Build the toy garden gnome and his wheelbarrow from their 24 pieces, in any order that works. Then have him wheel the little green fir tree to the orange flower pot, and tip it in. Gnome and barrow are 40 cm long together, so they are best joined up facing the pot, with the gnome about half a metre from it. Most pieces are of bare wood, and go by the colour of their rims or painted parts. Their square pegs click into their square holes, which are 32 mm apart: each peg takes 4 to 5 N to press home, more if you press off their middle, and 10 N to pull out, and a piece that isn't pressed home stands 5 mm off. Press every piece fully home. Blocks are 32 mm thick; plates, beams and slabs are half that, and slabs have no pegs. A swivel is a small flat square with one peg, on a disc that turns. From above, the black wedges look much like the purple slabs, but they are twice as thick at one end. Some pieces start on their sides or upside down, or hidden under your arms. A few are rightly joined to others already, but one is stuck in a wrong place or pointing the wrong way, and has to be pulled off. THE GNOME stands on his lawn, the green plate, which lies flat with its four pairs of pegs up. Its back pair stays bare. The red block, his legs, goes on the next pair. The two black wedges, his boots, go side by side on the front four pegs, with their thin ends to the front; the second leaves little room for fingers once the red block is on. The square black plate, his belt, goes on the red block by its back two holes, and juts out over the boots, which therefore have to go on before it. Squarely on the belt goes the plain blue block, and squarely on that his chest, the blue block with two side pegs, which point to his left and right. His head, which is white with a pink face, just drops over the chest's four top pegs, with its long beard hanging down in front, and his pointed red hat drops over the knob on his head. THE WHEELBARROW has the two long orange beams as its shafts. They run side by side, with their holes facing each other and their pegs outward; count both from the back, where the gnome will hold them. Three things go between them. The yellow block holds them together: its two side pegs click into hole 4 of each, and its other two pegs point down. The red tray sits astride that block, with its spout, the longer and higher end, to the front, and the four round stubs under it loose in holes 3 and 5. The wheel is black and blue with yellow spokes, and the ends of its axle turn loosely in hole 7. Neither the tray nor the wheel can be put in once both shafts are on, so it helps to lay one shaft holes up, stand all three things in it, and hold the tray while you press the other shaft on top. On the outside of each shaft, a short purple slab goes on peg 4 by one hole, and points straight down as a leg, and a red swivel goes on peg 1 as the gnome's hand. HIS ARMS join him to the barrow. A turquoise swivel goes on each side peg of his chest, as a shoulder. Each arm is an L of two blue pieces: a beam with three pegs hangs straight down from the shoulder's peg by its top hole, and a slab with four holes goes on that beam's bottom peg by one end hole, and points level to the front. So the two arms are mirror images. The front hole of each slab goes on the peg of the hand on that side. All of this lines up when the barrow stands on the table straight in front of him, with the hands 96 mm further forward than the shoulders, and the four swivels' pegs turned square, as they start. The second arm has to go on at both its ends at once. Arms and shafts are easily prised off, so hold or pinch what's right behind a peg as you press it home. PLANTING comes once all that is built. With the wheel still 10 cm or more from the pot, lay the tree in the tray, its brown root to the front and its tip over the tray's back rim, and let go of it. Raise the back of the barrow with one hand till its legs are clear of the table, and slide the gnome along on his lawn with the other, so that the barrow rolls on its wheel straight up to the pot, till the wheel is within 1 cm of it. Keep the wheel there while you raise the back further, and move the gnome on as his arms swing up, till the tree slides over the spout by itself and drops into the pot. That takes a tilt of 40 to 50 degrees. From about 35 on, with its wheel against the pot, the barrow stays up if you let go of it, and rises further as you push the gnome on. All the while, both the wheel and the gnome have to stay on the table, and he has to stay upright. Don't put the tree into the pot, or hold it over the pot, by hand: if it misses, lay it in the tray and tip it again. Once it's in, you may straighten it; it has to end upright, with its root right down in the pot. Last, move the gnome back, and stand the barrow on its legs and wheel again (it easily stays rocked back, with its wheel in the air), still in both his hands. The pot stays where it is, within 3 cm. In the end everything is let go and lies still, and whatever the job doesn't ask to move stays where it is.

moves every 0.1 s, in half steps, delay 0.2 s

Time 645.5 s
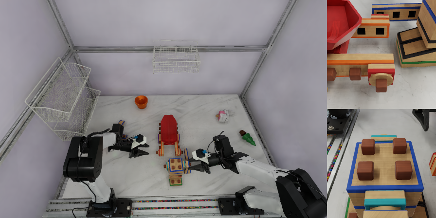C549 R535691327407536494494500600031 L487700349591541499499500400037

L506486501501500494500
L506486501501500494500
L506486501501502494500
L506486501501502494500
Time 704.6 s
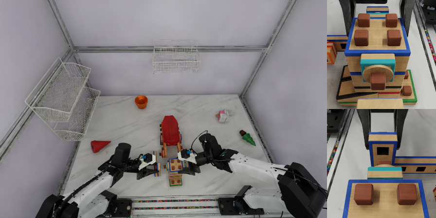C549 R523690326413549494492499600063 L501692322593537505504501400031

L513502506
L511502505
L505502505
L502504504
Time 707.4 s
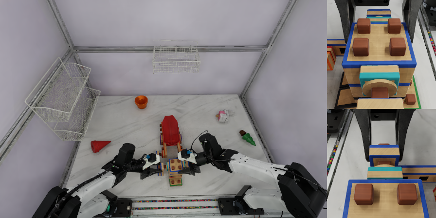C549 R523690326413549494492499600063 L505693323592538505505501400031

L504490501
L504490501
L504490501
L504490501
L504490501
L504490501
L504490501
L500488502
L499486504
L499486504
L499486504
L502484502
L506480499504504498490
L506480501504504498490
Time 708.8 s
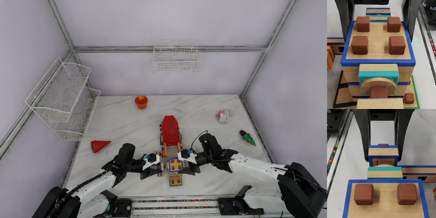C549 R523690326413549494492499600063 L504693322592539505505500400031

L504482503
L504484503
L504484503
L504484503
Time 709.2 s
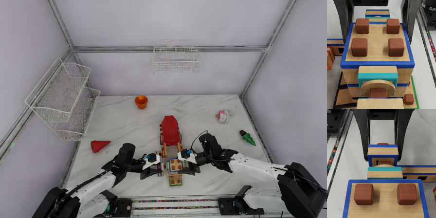C549 R523690326413549494492499600063 L505693322592538505505500400031

L502484504
L504484503
L504484503
L504484503506502497490
L502484504506502497490
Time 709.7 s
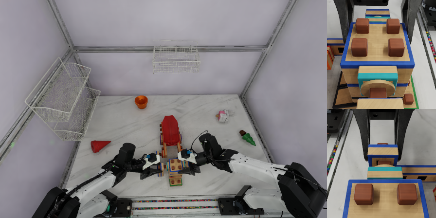C549 R523690326413549494492499600063 L505693322592539504505500400031

L504484503506502497490
L504484503506502497490
L504484503506502497490
L504484503506502497490
L502484504506502497490
L502486504506502497490
L502488504506502497490
L502490502
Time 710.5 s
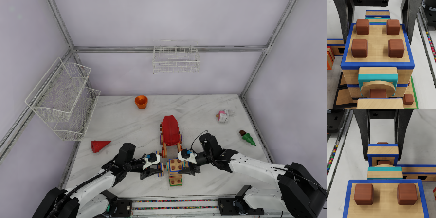C549 R523690326413549494492499600063 L505692322592539505505500400031

L502490502
L502490502
L502490502
L502490502
L502490502
L502490502
L502490502
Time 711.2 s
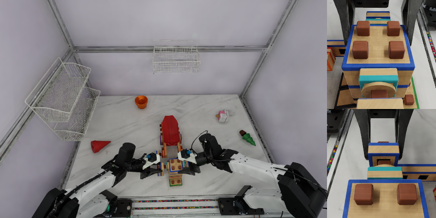C549 R523690326413549494492499600063 L505692323592539505505501400031

L501496506
L497500508502500498490
L497500508
L499500506
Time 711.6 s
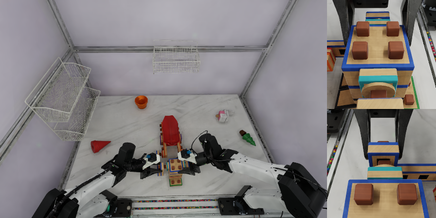C549 R523690326413549494492499600063 L505692323592539505504502400031

L501502504
L502500502
L506498499
L504498499
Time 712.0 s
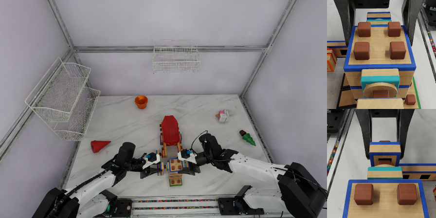C549 R523690326413549494492499600063 L505692323592539505504502400030

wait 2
L502498502
L502498502
L502498502
L502498502
hold
L502504500
L500508498
L500508498
L500508498
L502506498
L505504495500502498490
L505504495
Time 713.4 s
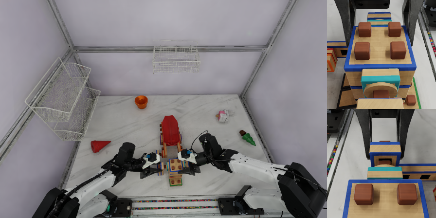C549 R523690326413549494493499600063 L505692323592538505505502400031

L503504496
L503504496
L503504496
L503504496
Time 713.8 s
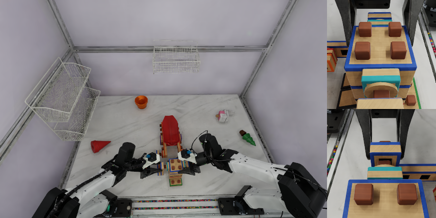C549 R523690326413549494493499600063 L505692323592538505505502400031

L503504496
L503504496
L503504496
L503508494
L501510492
L501510492
L501510492
L503508492
L505506491
L505506491
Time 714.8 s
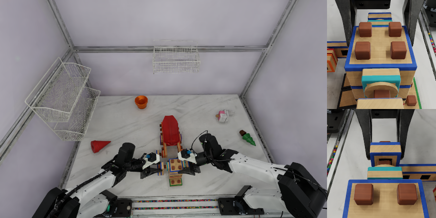C549 R523690326413549494492499600063 L505692323592538506505502400030

L505506491
L505506493
L505506493
L505506491
L505506493
L505506493
L505506493
L503508492
L501510490498502502490
L503510490
L503510490
L505508489500502500490
L505506489
L505506489
L505508489
L505508489
L505508489
L505508489
L505506489
L505508489
L505508491
L499506492
L493504495
L490504497498502502490
L486504498
L489504495
L491506493
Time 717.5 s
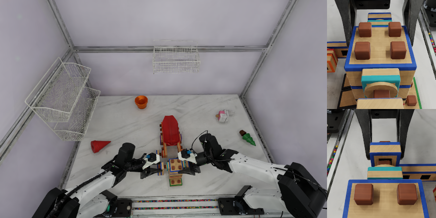C549 R523690326413549494492499600063 L505692323592538506505503400031

L491512491494500503490
L491512491494500503490
L491512491494500503490
L493512491494500503490
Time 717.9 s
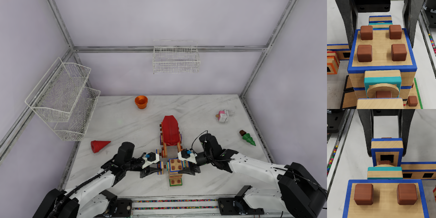C549 R523690326413549494492499600063 L504691324593537506504504400030

L493514491492500503490
L493514491492500503490
L491514493492500503490
L493514493492500503490
L493514491492500503490
L493514491492500503490
L493514491492500503490
L493514493492500503490
L493514493492500503490
L493514493494500503490
L493514493494500503490
L493514493492500503490
L493514491492500503490
L493514493494500503490
L493514493495500505490
L493514493495500505490
L493514493494500503490
L493514493492500503490
L493514493492500503490
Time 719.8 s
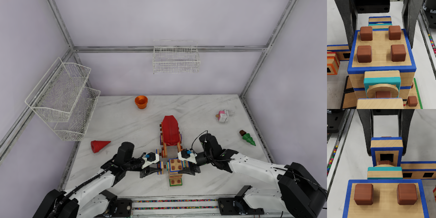C549 R523690326413549494492499600063 L504691323593537506504504400031

L493514493492500503490
L493514493492500503490
L493514493492500503490
L493514493495498505490
L495514495495498505490
L496510497
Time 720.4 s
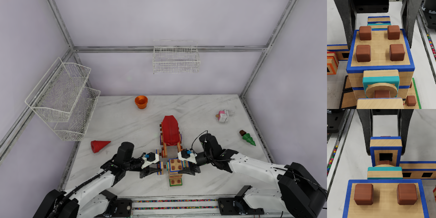C549 R523690326413549494492499600063 L504691323593537505504503400031

L496510499
L496508499
L498508498
L498506500
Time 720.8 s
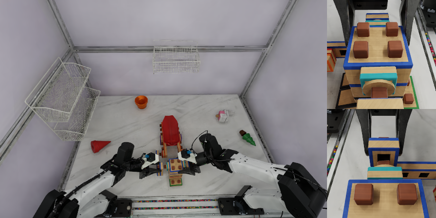C549 R523690326413549494492499600063 L504691323593538504504501400031

L498506500
L498506500
L498506500
L498506500
L498506500
L498506500
L498506500
L498506500
L498506500
L498506500
L498506500
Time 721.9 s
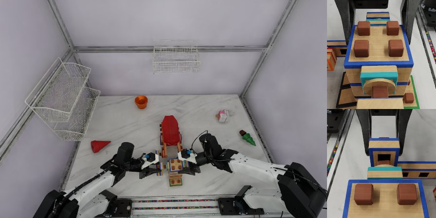C549 R523690326413549494492499600063 L504691323592538505504501400031

L498506498
L498506498
L498506498
L498506498
L498506498
L498504498
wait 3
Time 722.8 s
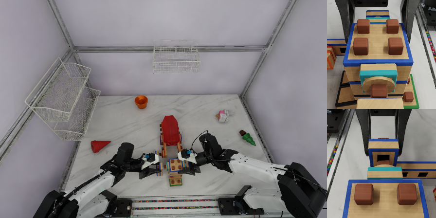C549 R523690326413549494492499600063 L503692322592538505505501400031

hold
L504502499
L508504499
L508502501
L508500503
L507498505
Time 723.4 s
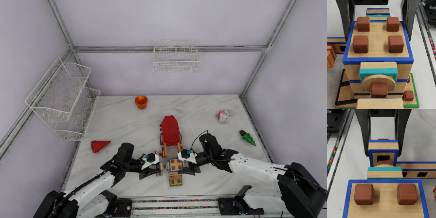C549 R523690326413548494492499600063 L503692322592539505505501400030

L506498503
L506498503
L506498503
L506498503
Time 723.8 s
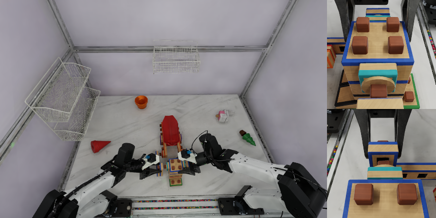C549 R523690326413548494492499600063 L504693322592539505505501400031

L506498503
L506498503
L506498503
L504498503
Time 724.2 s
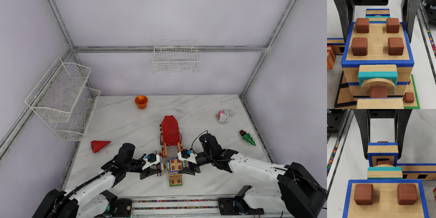C549 R523690326413548494492499600063 L504693322592539505505501400031

L504498503
L504498503
L504498503
L504498503
L504498503
L504498501
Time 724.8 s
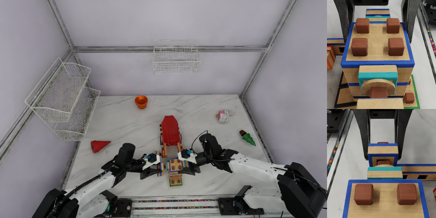C549 R523690326413548494492499600063 L504693322592539505505501400030

L502496502
hold
hold
L501496504
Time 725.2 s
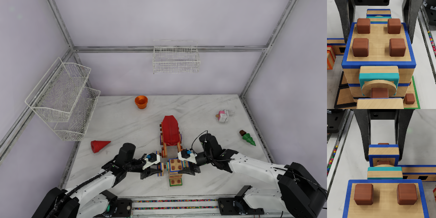C549 R523690326413548494492499600063 L505693323592539505506501400031

L497494506
L499494506
L499494504
L502494502
L504494499
L504494499
L502494502
L502494504
L502494502
L502494504
L501494504
L502494502
L502494502
L502494504
L499494504
L497494504
L497494504
L498494502
L498494502
L498494502
L500494502
L500494502
L500494500
L500494500
L500494500
L500494500
L500494500
L502494500
L502494500
L502494500
L502494500
L502494500
L502494500
L502494500
L502494500
L500496502
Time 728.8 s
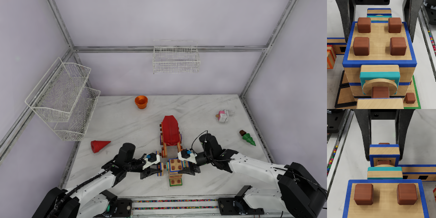C549 R523690326413548494492499600063 L504693323592539505505501400031

hold
hold
hold
hold
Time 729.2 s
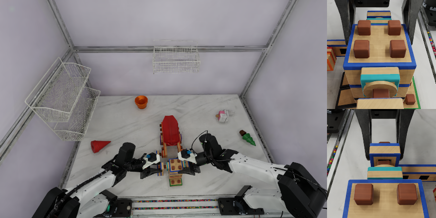C549 R523690326413548494492499600063 L505692323592539505505501400031

L502498500
L506498497500502498490
L506500497
L506498497
L506496499
L508492499
L508492501
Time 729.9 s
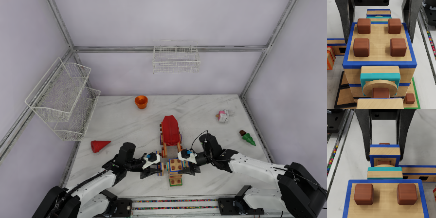C549 R523690326413548494492499600063 L505693323592539504504500400031

L510490501506500497490
L510492501
L510492501506500497490
L512492500506500497490
L512492500506500497490
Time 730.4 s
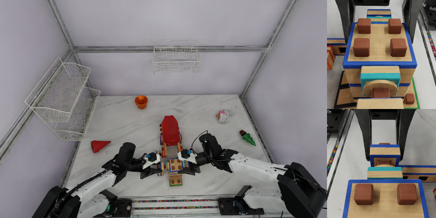C549 R523690326413548494492499600063 L505693323592539504505500400031

L512492500506502497490
L512492500508502497490
L512492500508502497490
L512492500508502497490
L512492500508502497490
L512492500508502497490
L512492500508502497490
L512492500508502497490
L506492501506500497490
L500494502506500497490
L496496502
L496496502
L500496498
L500496498
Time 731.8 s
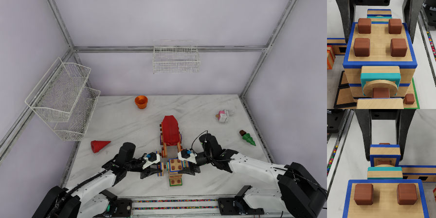C549 R523690326413548494492499600063 L505693323592539504505499400031

hold
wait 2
L502496498
L503498496
L503498496
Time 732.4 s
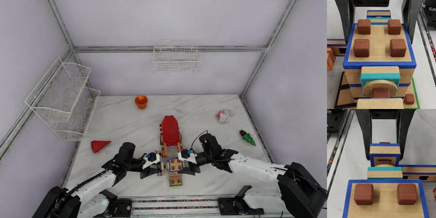C549 R523690326413548494492499600063 L504692323592538504504500400031

L501502496
hold
hold
hold
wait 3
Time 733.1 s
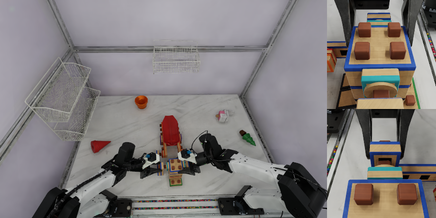C549 R523690326413548494492499600063 L505692323592538505504501400031

hold
hold
hold
hold
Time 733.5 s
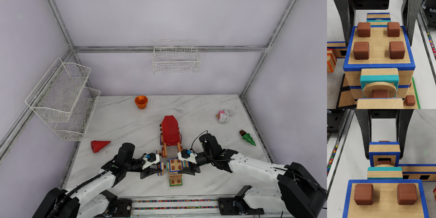C549 R523690326413548494492499600063 L505692323593538505505502400031

L502502500
L502500498
hold
L502500500
hold
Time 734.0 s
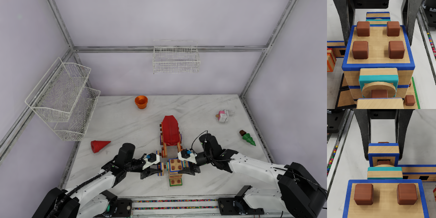C549 R523690326413548494492499600063 L505692323592538505505502400031

hold
hold
L504498499
hold
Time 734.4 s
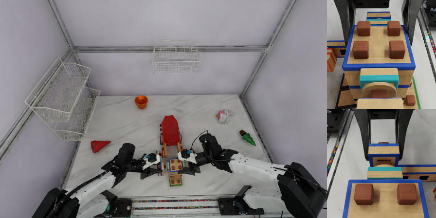C549 R523690326413548494492499600063 L505692323592538506505502400031

hold
hold
hold
L500498500
L499498504
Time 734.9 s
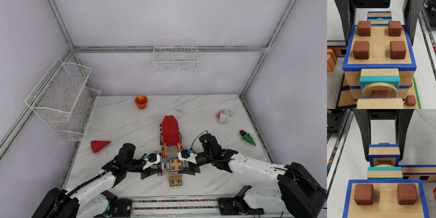C549 R523690326413548494492499600063 L505692323592538506506502400030

L500498502
L502498500
L504498498
hold
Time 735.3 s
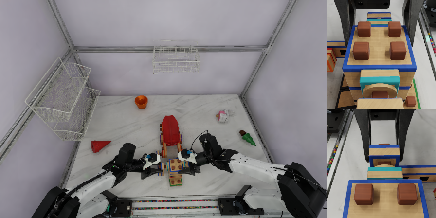C549 R523690326413548494492499600063 L505692323592538506505501400030

L504496499
L504496501
L504496501
L504496501
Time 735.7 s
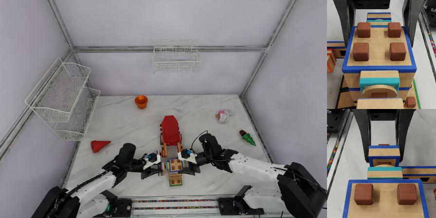C549 R523690326413548494492499600063 L505692323592538506505502400030

L504496499
L502496500
hold
hold
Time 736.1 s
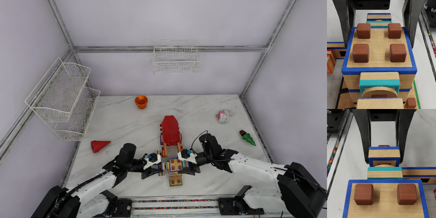C549 R523690326413548494492499600063 L506692323592538506505502400030

hold
hold
hold
hold
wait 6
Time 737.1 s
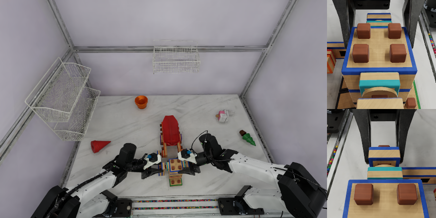C549 R523690326413548494492499600063 L506692323592538505505501400031

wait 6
R494490499502496504490 L508490501503504496490
R487478496505494507490 L514482500507506493490
R479468495508490513490 L522474501511508491490
R475458495510488517490 L527466503512508486490
R475458495510488517490 L525466503512508486490
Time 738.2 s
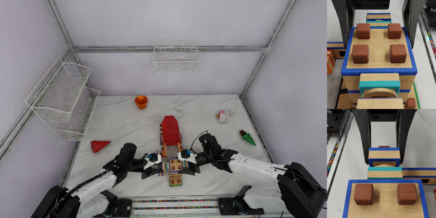C549 R523690325413548494492499600063 L506692323592539505505501400031

R475458495510488517490 L521466503512508486490
R477458497510488517490 L519468504515508488490
R477458497510488517490 L519468504515508488490
R477458497510488517490 L519468504515508488490
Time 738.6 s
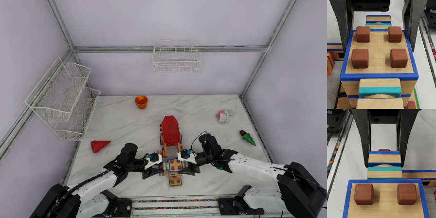C549 R522690325413548494492499600063 L507692323592538505505500400030

R477458497510488517490 L519468504515508488490
R477458497510488517490 L519468504515508488490
R477458497510488517490 L519468504515508488490
R484468498508492513490 L514474502511506491490
R488474500507494509490 L512480502509506493490
R490480499505494507490 L510484503507504493490
R490480499505494507490 L510484501507504493490
R494484501503496506490 L508488501505504495490
R496490501502498502490 L506492501503502496490
R500494500500500500490 L504494499502502498490
R502500502500500498490 L502498500500500500490
R504502501 L502500500
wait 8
R504500501500500498526 L500500500502500500526
R502500502500500498526 L500498500502500500526
R502500502500500498523 L500500500502500500522
R500492502 L495506505
R498486502 L493512507498494502500
